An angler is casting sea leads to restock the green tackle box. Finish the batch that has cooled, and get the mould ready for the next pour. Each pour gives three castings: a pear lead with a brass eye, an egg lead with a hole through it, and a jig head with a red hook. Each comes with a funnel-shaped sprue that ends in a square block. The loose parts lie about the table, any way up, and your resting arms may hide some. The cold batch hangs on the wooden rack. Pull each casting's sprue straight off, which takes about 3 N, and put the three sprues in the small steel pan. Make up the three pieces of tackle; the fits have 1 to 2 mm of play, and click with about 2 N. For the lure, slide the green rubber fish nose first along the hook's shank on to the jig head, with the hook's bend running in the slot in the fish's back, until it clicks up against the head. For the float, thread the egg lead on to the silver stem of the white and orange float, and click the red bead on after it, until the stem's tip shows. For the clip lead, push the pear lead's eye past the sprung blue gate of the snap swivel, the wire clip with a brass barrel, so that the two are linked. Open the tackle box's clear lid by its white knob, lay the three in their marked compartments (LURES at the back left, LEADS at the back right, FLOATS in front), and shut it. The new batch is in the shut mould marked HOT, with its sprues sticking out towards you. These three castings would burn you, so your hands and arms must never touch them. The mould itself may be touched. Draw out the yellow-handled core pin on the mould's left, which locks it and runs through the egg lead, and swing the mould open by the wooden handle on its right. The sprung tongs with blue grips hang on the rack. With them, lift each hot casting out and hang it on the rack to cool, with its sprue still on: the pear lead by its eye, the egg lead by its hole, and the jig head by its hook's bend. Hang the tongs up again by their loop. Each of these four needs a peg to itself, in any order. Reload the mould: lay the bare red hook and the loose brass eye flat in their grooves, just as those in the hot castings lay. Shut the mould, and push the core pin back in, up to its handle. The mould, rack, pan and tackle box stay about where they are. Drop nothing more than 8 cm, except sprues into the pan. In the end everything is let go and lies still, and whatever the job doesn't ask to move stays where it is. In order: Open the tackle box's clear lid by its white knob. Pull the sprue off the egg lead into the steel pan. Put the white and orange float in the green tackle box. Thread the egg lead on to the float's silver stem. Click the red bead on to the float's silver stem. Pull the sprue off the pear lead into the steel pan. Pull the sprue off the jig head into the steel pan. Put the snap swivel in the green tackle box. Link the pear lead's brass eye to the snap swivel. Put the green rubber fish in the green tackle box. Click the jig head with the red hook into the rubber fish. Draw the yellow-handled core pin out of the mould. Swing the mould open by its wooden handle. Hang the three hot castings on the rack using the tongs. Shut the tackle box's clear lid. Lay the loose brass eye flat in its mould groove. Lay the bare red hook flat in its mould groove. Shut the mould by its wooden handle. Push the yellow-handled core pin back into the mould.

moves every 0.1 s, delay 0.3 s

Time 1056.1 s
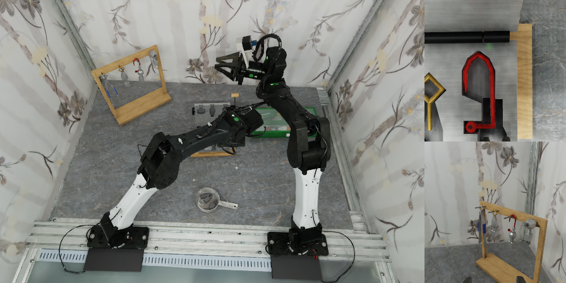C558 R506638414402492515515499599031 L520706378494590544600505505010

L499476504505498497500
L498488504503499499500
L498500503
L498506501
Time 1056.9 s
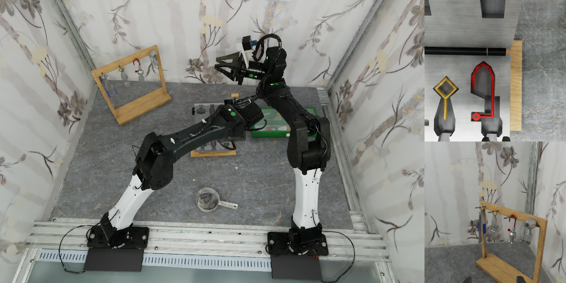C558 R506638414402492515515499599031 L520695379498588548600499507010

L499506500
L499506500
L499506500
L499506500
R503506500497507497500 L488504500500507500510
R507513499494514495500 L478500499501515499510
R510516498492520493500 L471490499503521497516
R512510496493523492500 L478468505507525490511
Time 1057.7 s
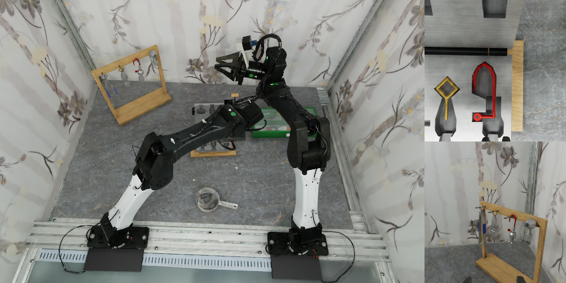C558 R506638414402492516516500599031 L519697379497588548600500507012

R511507497495524491505 L488458508509528486516
R510511497494524491505 L491464506509530487510
R510516498493524490505 L491474503508531489505
R512520499492524490500 L489480501507532491500
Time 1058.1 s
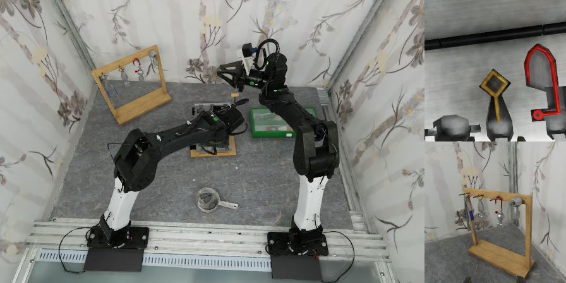C558 R510645413405501533533508594032 L504701377499589545599506492032

R514519499492525490500 L488481501507533491500
R515517499492525490500 L489478501508533490500
R515516498492525490505 L489478500508533490500
R516516497492525490505 L489479499508534490500
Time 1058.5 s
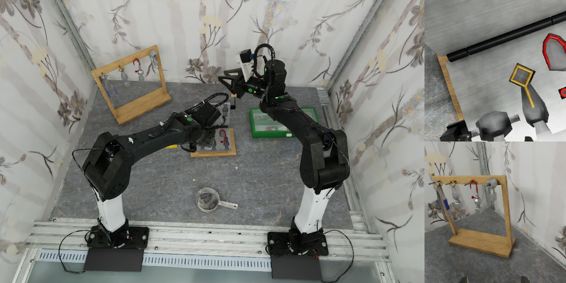C558 R512650411416513552554512584036 L495699377514588545595501468040

R516517496492525490500 L489481498508534490500
R517518496492525490500 L488483497509534491500
R518518496491525491500 L487484496509535491500
R519518496491526491500 L487484495509535491500
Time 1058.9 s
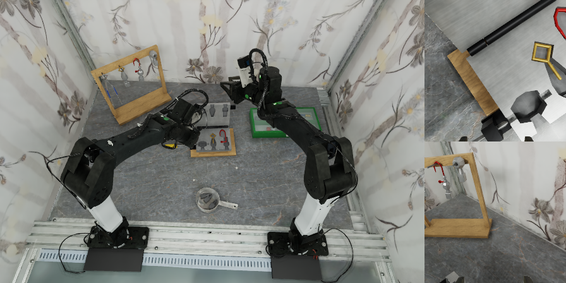C558 R515656410432526568572513568041 L484698377528587540584498446040

R520518495491526492506 L487485495509535490500
R521518494491526492506 L486487492509535490500
R521517493491527492505 L486490489508536491500
R522516493491527492500 L485493487507536491500
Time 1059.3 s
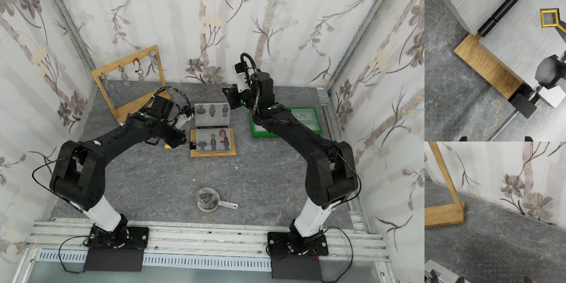C558 R519663409452539578587510549042 L474699377540585533568496426040

R520513494492525492500 L487496487506534491500
R518508496494523493500 L490498489505531491500
R516506499495520495500 L495495492505528491500
R511507500496515496500 L503489495506521491500
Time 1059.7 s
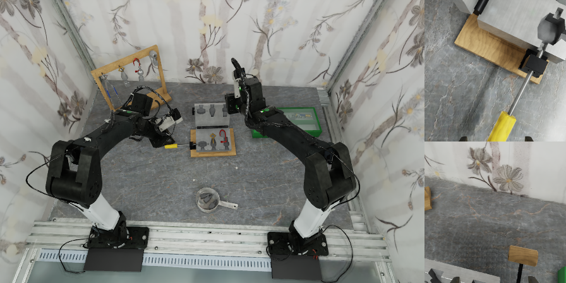C558 R523670406475552582596505527047 L464700376551583524546497411040

R507508501497510498500 L504488496505518491500
R504505501499506499500 L504488496504515492500
R501501502500503500500 L502489498503513492500
R499499502 L501490497503512492500
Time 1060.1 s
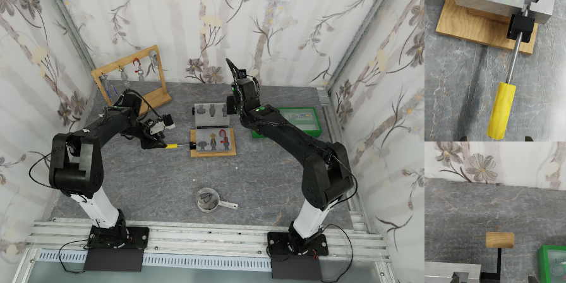C558 R527672405491556582599500511047 L458703375556582513526497404040

R498499502 L502490497503511492500
R498499502 L502490498503510491500
R498499501 L502490499502510491500
L505489500502508491500
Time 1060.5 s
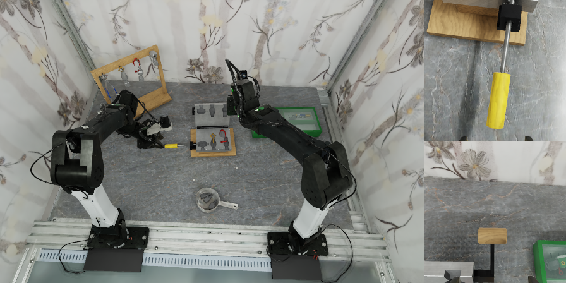C558 R528672405494557582600500507047 L455704374558581508516499401040

L508487500502506492500
L510486499502504492500
L510486500502503492500
L510486501502502492500
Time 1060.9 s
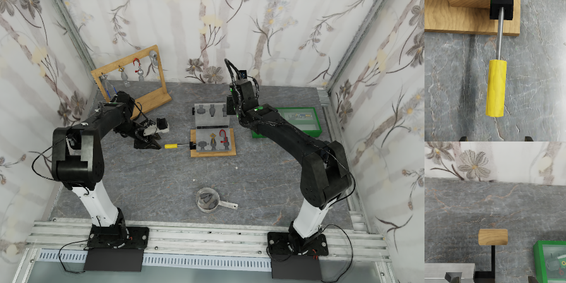C558 R528672405495557582600500507047 L453705374559581505509499400040

L510486501502502492500
L509487501502501493500
L507489501501501494500
L505492500501501496500
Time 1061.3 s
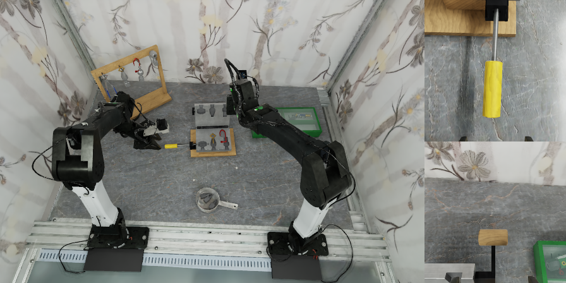C558 R528672405495557582600500507047 L454705373560580504508499400040

L503494501
L501498500
hold
hold
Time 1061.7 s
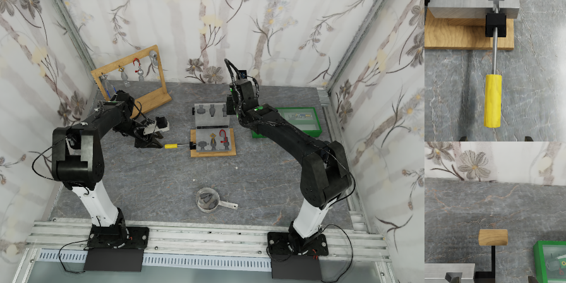C558 R528672405495557582600500507047 L456702374564576504506499400040

hold
R499505509 L506507501
R498511518 L512514503
R499510517 L511515502
R499511517 L514519501
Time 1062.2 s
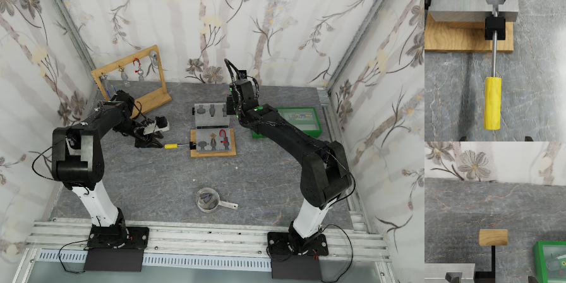C558 R527672405495557582600500507047 L456702374565576504506499400040

R501506517 L512522502
R500503519 L512524502
R500502514 L509521501497499501500
R500503512 L507521500497498501500
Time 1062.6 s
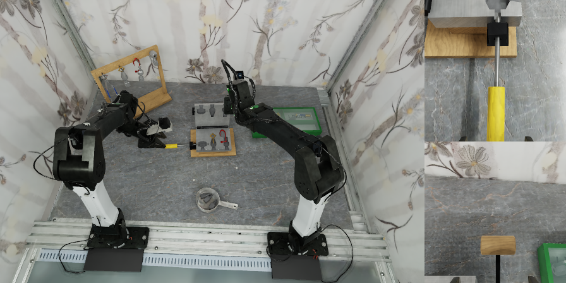C558 R526677409496558581600499506047 L459704374565575505505502400040

R500503510 L507520500497498502500
R500503512 L507521499497499502500
R500503512 L507521499497499502500
R500504512 L506522499496499502500
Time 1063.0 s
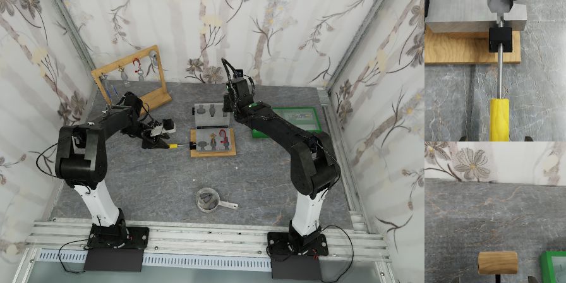C558 R526679413496558581600499506047 L462706375566575506505503400040

R500503511 L506523499496498502500
R501502509 L505521498496498502500
R502501507 L503518498497498502500
R502499505 L501515498497499502500
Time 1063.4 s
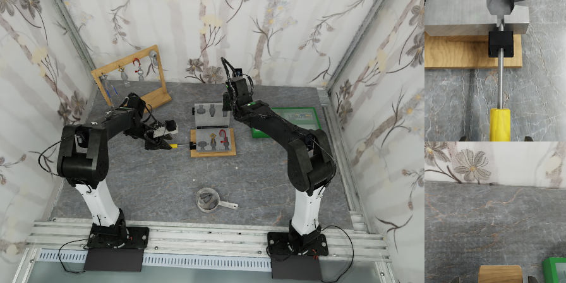C558 R525680416496558582600500506047 L464708376566575505505503400040

R502499504 L500515498497499503500
R501499504 L500515497497499503500
R501499504 L500515497497499503500
R501499503 L500513497497499502500
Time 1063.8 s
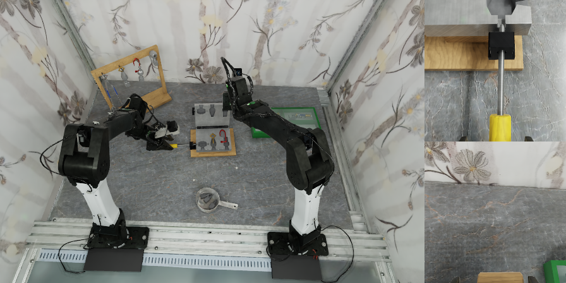C558 R525681417495558582600500506047 L465709376566575506506502400040

L499509498498499502500
L499504500
hold
hold
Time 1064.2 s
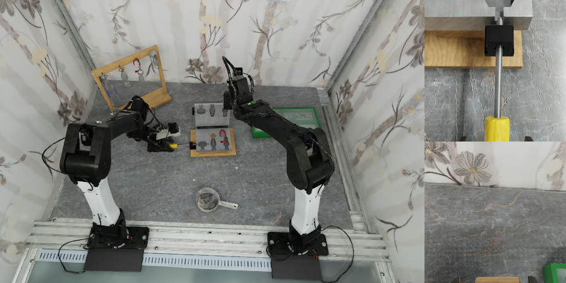C558 R526681417495557582600500507047 L465712375565576504506500400040

hold
R501501500500500500460 L500500499500500500461
R501501500500500500460 L500500499500500500461
R499501499500500500471 L500499499500500500483
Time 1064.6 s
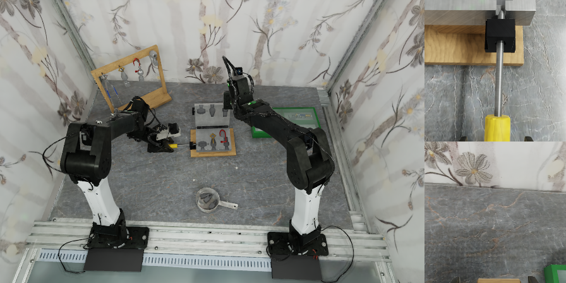C558 R526680418494557582600500507047 L465713375564576505507500400040

R499501499500500500471 L500499499500500500485
R499501499500500500471 L500499500500500500485
L500499500500500500485
hold
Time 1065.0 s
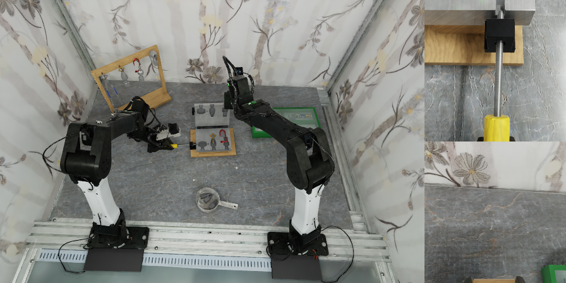C558 R526680418495557582600499506030 L465713375564576504507500400016

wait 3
R501493487497500500490 L499496500500501504490
R501486475494501499490 L498493500499501508490
R503483462491501499490 L494493500499501509490
R504480450489500499490 L490493499499501509490
R505484443488500499490 L486495498500500506490
R505488441488500499490 L484496498500500505490
R505495442488500499490 L486496498500500504490
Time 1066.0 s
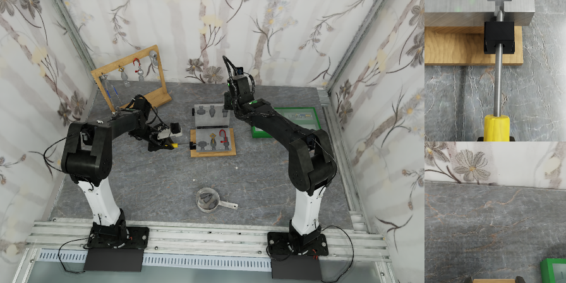C558 R526678414495559580600499506030 L465712375561579503506500400016

R504501443488500499490 L487496498500500504490
R504507444488500499490 L490496498500500503490
R504512444488500499490 L491496499501500503490
R503518447488500499490 L491496499501500503490
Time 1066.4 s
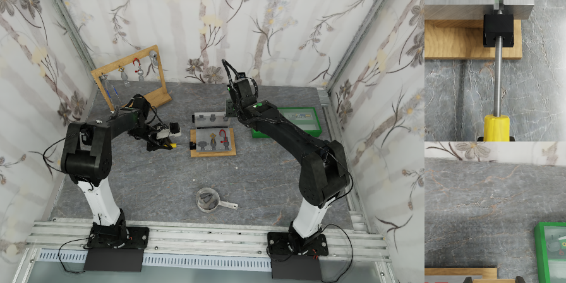C558 R527675400496567574600499507030 L463712375560580503506499400016

R503523449488500499490 L491496499501500503490
R502528453488500499490 L492496499
R502531456488500499490 L496497499
R501533463489500499490 L499498500
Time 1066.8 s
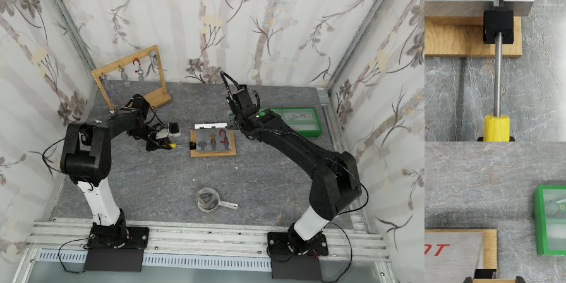C558 R528679385496574567600499507030 L462712375559581503506499400016

R500530472491500500490 L501498500
R499522481494500500490 L501499500
R498508490 L502499500
R498505494 L502499500
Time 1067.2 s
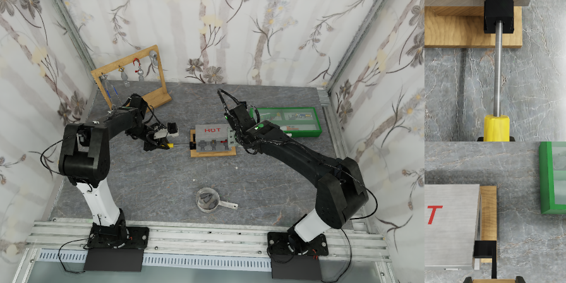C558 R529689372497582556600499507030 L461712375557582504506500400016

R498505494500500500490
R498507494499500500490
R498505495
R498505495
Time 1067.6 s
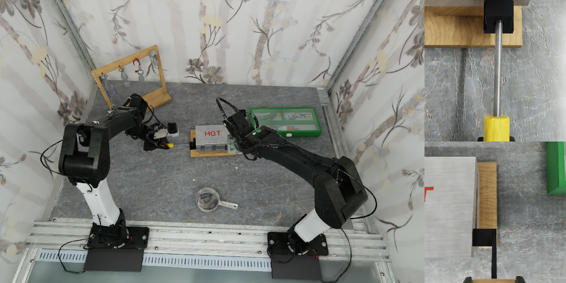C558 R529695369497585552600500507030 L460712375557582504506500400016

R498505495500500500490
R498505495
R498504496499500500490
R498502496
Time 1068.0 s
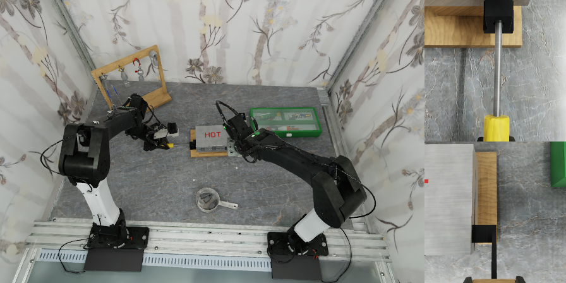C558 R529699368497586550600500507030 L460712375557582503506500400016

R498499497
R498497498
R498497498
R498497498
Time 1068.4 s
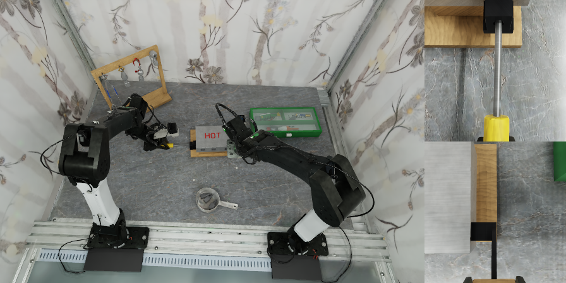C558 R529701367497587549600500507030 L460712375557582503506500400016

R498497498
R498497498
R498497498
R498497498
R499497499
R499497499
R499497500
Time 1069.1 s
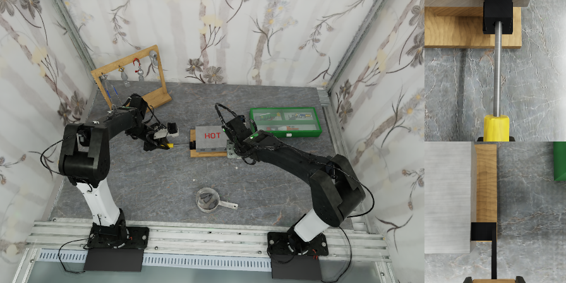C558 R529701367498587549600499506030 L461712374557582503506500400016

R499497500
R500497500
R500497500
R500498500
R499498500
R500498500
R500498500
R500498500501500501516 L507499501
R500498500501500501516 L514500501500501500490
R500498500501500501515 L520499502
R503502501 L523500503
R507495494498502498500 L522500502
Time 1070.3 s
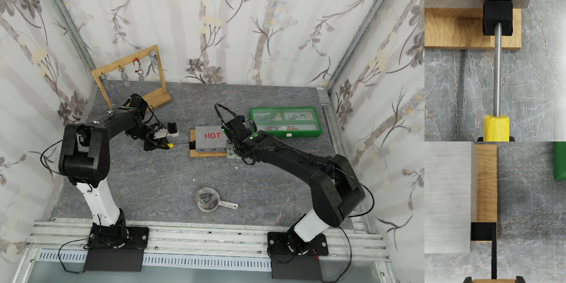C558 R529700366497587550600500506037 L461711374557582503506500400016

R508483486498502498500 L521500502
R508474482498502498500 L518501502
R507468480499502498500 L517501502
R509473481499503498500 L516501502
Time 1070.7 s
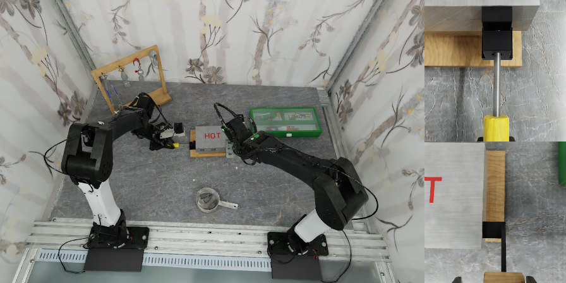C558 R528697366495586551600501508045 L467711375556583504505501400016

R512482482497504496500 L516501502
R513488485497505495500 L515501502
R512490488497505495500 L514501502
R511492490498505496500 L513501502
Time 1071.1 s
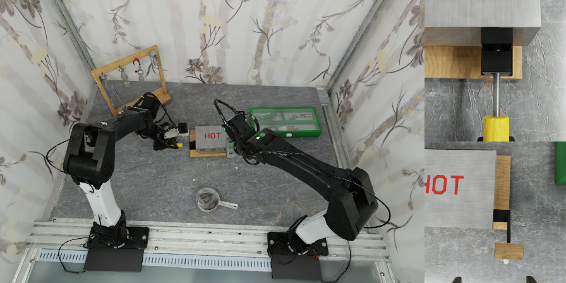C558 R526687361491585552599504511045 L470711375555583504506501400016

R511495493499505496500 L511501502
R510498496499504497500 L512501501
R509499498500504497500 L514501501
R508500499500504497500 L516501502
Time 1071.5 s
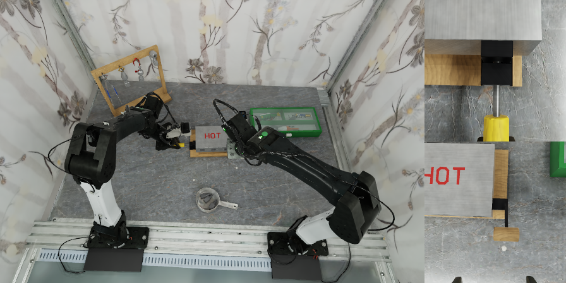C558 R527683357493586550599502510045 L472711375555583504506500400016

R508500500500504497500 L518501502
R508500500500504497500 L517501502
R506499500500503498500 L513501501
R504500500 L510501501
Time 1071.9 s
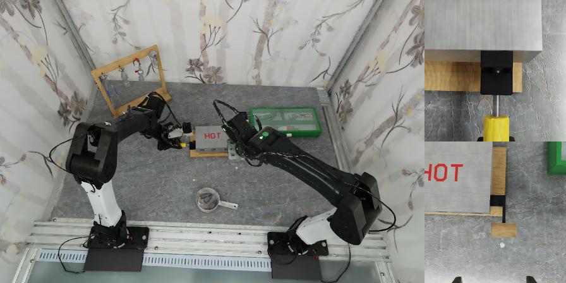C558 R528683356494587550600502510045 L474711375555583504506500400016

R503500501 L508501501
L508501501
L508501501
L507501501
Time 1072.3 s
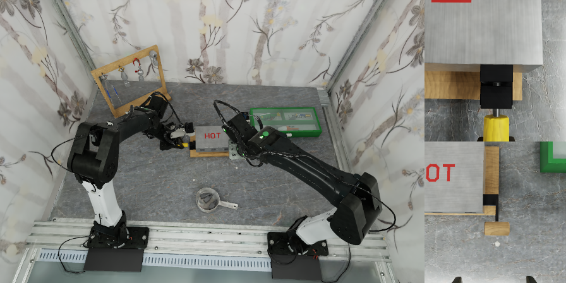C558 R529683356497587550600500507045 L475711375555583504506500400016

L506501501
L505501501
L502501500
L502501501
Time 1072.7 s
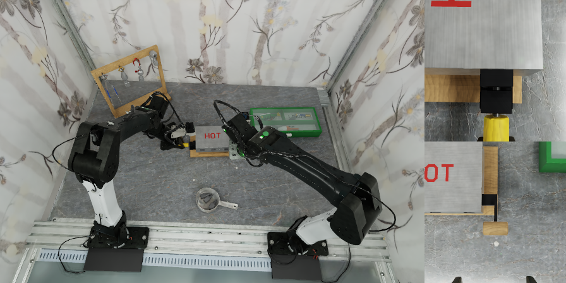C558 R529682356497587550600500507045 L476711375556583503506500400016

L502501501
L502500501
L502501500
L502501500
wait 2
L501500501501500500522
L501500501501500500522
L500500501501500500518
L490504500499498504500
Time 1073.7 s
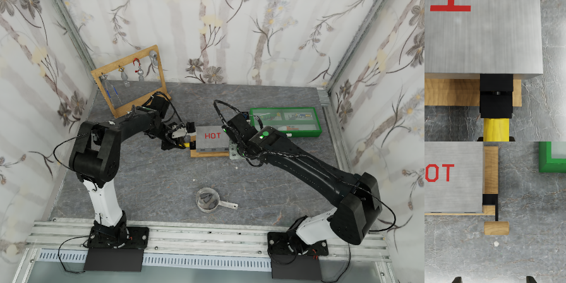C558 R529682356497587550600500507045 L477711375557582502506499400017

L486505500498497505500
L486506500498497506500
L487505500498497505500
L491505499499498505500
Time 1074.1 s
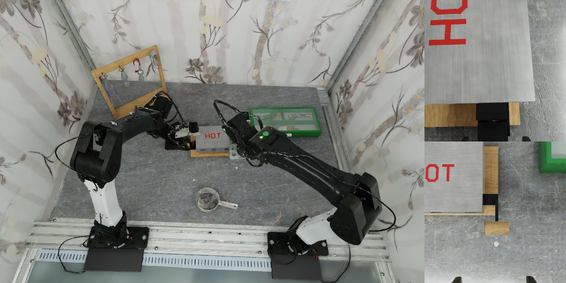C558 R529682356497587550600500507045 L481710375561579502502501400037

L484489499500499503500
L476473498
L469458498
L469446497
